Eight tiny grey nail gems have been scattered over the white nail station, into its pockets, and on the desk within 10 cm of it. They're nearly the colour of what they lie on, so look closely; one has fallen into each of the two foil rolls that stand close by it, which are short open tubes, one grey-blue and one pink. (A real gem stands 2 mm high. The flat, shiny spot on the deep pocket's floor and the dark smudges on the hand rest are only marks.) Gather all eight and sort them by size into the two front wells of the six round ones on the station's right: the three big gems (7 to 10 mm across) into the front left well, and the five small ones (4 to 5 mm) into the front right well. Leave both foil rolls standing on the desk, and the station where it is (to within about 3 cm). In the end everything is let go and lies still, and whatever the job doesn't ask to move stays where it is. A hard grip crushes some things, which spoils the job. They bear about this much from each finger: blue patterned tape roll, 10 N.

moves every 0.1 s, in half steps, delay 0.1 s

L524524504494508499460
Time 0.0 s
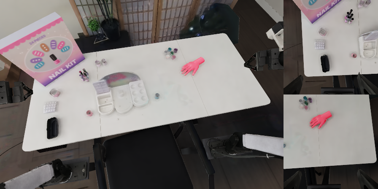C565 R614601330493587548599502512092 L393604299493589544599501514092

L547550509488514499460
L577580514482524498460
L591596513480526498460
L597606512480526500469
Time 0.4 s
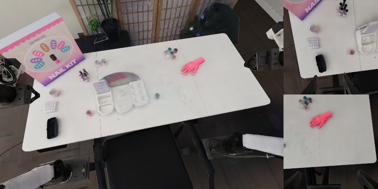C565 R614601330493587548599502512092 L404617302499594535600501499022

L597608512480526502488
L595612514478524504500
L593616513476524504500
L593620513475524506500
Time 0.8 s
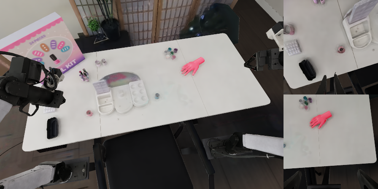C565 R614601330493587548599502512092 L421636305504597523598500480011

L593618511475524506500
L593616511475526508500
L591616511477526508500
L581604510479522508500
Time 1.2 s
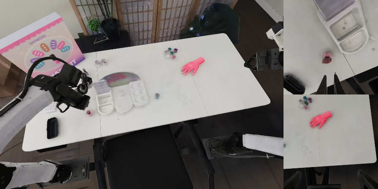C565 R614601330493587548599502512092 L438657308504600509593500463011

L572592507481520508500
L557566510487516507500
L552542519496512504500
L536512524502506500500
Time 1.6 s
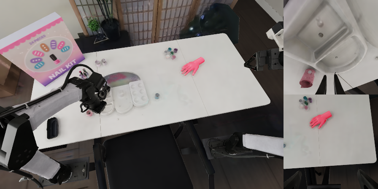C565 R614601330493587548599502512092 L446671306499600497589499454011

L522498522
L512492517506500499500
L510492517506500499500
L511492515
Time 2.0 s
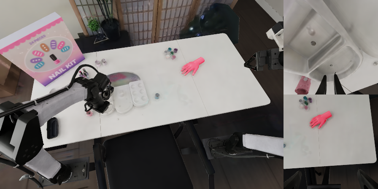C565 R614601330493587548599502512092 L449672307499600497588499452011

L511492513
L507496507
L504500502
hold
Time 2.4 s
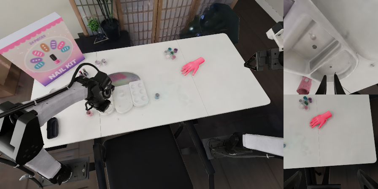C565 R614601330493587548599502512092 L450671309499600499588500452011

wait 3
L502502504
L505502509
L503508508
L502514504
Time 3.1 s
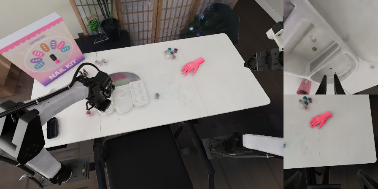C565 R614601330493587548599502512092 L451672310499600499588500452011

L500514500
L498514496
L497512492
L495510489
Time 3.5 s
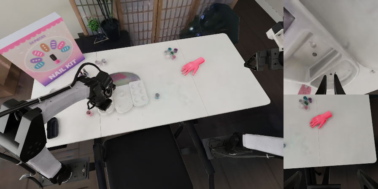C565 R614601330493587548599502512092 L451673311500600500588500452011

L495508489
L495508489
L495508489
L495508487
L493508489
L495508489
L497506492
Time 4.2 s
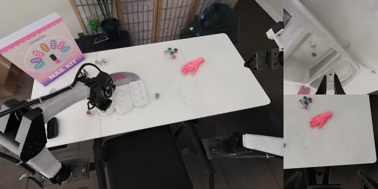C565 R614601330493587548599502512092 L451674311500600499588500452011

L496502496
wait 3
L500502500
L502504502
L500512498498500502500
L498520496496500502500
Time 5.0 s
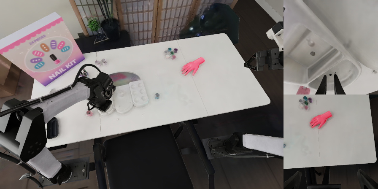C565 R614601330493587548599502512092 L451675310499600498588500452011

L498516496
L498514496
L498512496
L498512496
L498514496
L498514496
L498514496496500502495
L498514496496500502495
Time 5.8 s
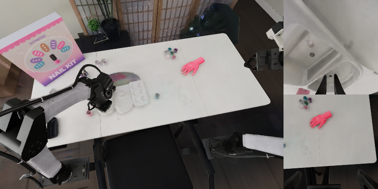C565 R614601330493587548599502512092 L450675310498600499588501452006

L500514496496500500495
L500512496
L501512494
L500512496
L500512496496500500508
L502494500498500500500
L504476504500500498500
L504468504
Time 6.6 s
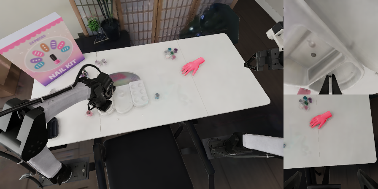C565 R614601330493587548599502512092 L450675310498600498588501452004

L505458507
L509460515507500495500
L510464517509500495500
L510466517509500495500
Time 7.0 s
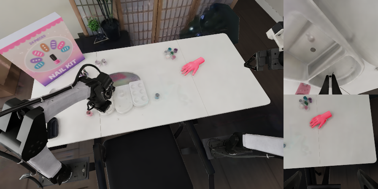C565 R614601330493587548599502512092 L450674309496600496588501452004

L510466517509500495500
L510466517509500495500
L510466517509500495500
L509472515509500495500
L507478509507500495500
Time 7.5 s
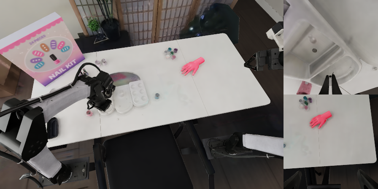C565 R614601330493587548599502512092 L450673310497600497588501452004

L506482505504500496500
L504486504
L502492502
hold
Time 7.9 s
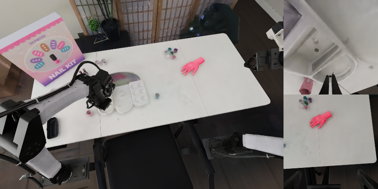C565 R614601330493587548599502512092 L451670311499600499588501452004

hold
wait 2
L531486507502500498500
L563474516504502496500
L611472531511502495500
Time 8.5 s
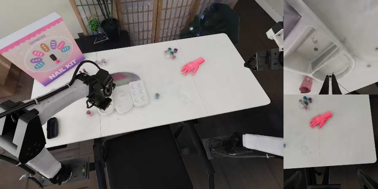C565 R614601330493587548599502512092 L455666312500600501587501451004

L639486536509502495500
L644514530504500496500
L638528530502498498500
L624534528502496500500
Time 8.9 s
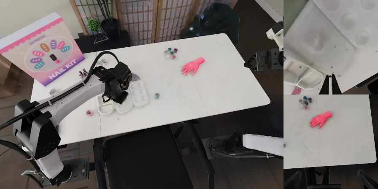C565 R614601330493587548599502512092 L480660319507599510585500447004

L616534530504496500500
L596540526504494502500
L580544524502496504500
L556548520501496506500
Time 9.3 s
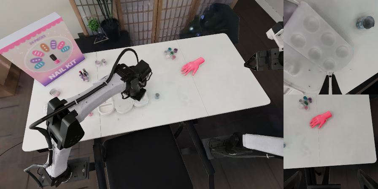C565 R614601330493587548599502512092 L500660323511598513584497446004

L540550518501496506500
L517548510499496508500
L503544506499496510500
L496544504497496512500
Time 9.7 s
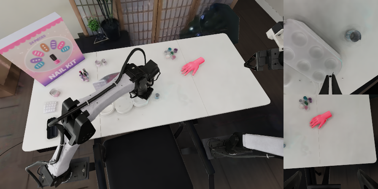C565 R614601330493587548599502512092 L505661324513598515585497447004

L496544504497498512500
L496546504497498510500
L494546501497498510500
L494540501497498510500
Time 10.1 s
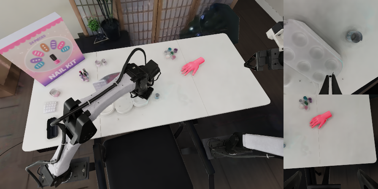C565 R614601330493587548599502512092 L505662325511598514585498447004

L496526500499500506500
L498514500
hold
L496502498
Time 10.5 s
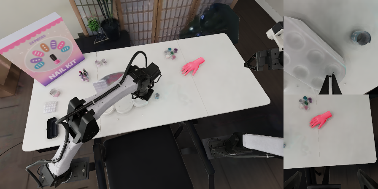C565 R614601330493587548599502512092 L505666325508599514585501448004

hold
hold
hold
L502494500
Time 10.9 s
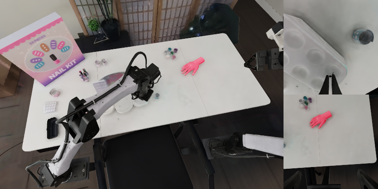C565 R614601330493587548599502512092 L504667324507599513585501448004

L502494500
L502494500
L502494500
L502494500
L500494500
L498500500
L496508498
L494508497
L498498500
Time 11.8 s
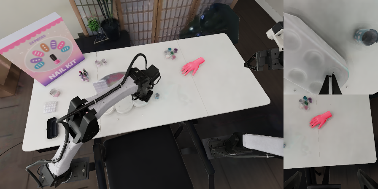C565 R614601330493587548599502512092 L504669324507599513585501448004

L498498500500500500516
L498498500500500500516
L498498500500500500509
L496498502
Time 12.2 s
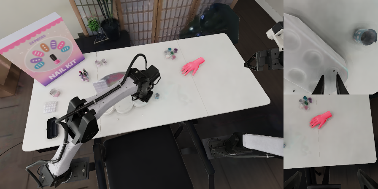C565 R614601330493587548599502512092 L504669324508599514585501448018

L496498502
L496498502
L496484502
L496472500
L494436501500500500540
L497398506502500496540
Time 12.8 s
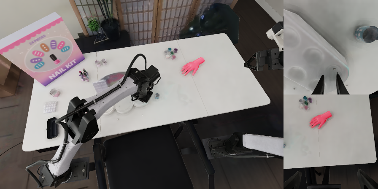C565 R614601330493587548599502512092 L503668323505599511585501448029

L473416507505500494519
L442464498
L403498480494500503500
L388496479494500503500
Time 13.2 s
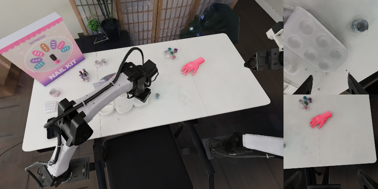C565 R614601330493587548599502512092 L497659321505599512585502447058

L386488479496500500500
L386490477496502498500
L376496470494502499500
L370502469492504499500
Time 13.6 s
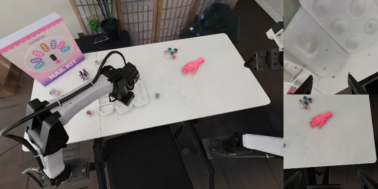C565 R614601330493587548599502512092 L477660316502600508586503449058

L365506466492504501500
L363506466492506499500
L365508464492506499500
L365512464494508499500
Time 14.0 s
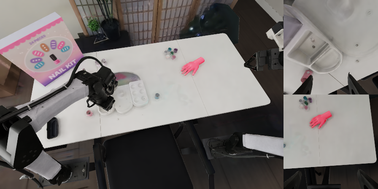C565 R614601330493587548599502512092 L449662309499600502587502451058

L382514470494508499500
L396514474494510499500
L439526486498510498500
L471536493500510496500
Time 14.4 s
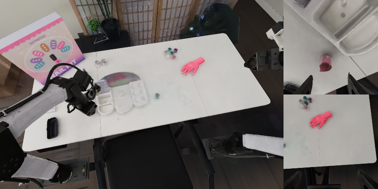C565 R614601330493587548599502512092 L431666304498600499587501451058

L492524497498508496500
L498510498
hold
hold
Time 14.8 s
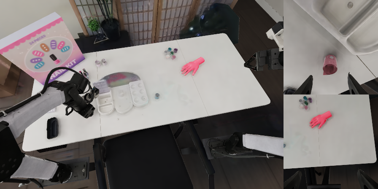C565 R614601330493587548599502512092 L430669303498600499585501447058

hold
hold
hold
hold
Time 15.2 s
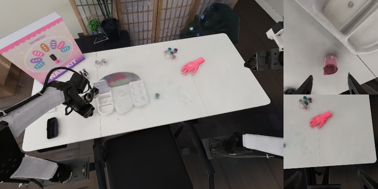C565 R614601330493587548599502512092 L430669303499600499585500447058

hold
hold
L502508504
L504514504
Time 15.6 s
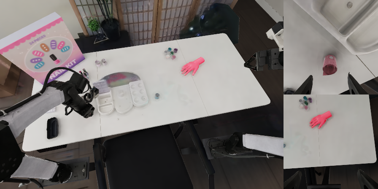C565 R614601330493587548599502512092 L430669303500600498585499447058

L503520506
L502526502
L500532496
L499538488
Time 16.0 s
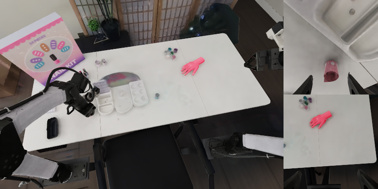C565 R614601330493587548599502512092 L430671306500600500585500447058

L497536486496500504495
L497530486496500502495
L499520488496498502490
L499514488498500502490
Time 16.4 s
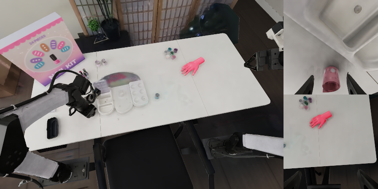C565 R614601330493587548599502512092 L430676305500600500585500447050

L499512490498500502492
L499510488
L499508490
L499508490
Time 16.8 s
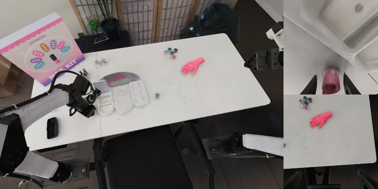C565 R614601330493587548599502512092 L430676305500600500585500447043

L499506492
L499504494
hold
hold
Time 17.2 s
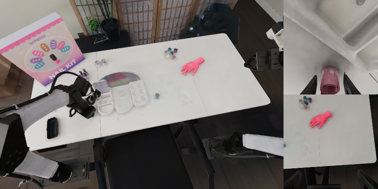C565 R614601330493587548599502512092 L430677304500600499585499447043

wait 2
L500500502500498502495
L500498502500498502495
L500498502500498502495
L500498502500500500495
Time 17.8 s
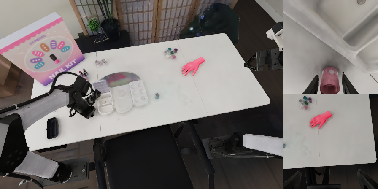C565 R614601330493587548599502512092 L430677304500600499585499448037

L500498502500500500495
L500498502500500500495
L500500502500500500495
L502500502500500500495
